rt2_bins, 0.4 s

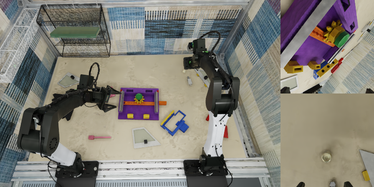R 565 -296 105, 54 3 -84, 8 -100 1, 42. L 325 126 115, 20 -77 -60, 61 -38 70, 79. Camera -102 -11 898, 51 1 -86, -1 -100 -2

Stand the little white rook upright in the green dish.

0 128 127 128 128 128 128 141 128 128 128 128 128 128 39
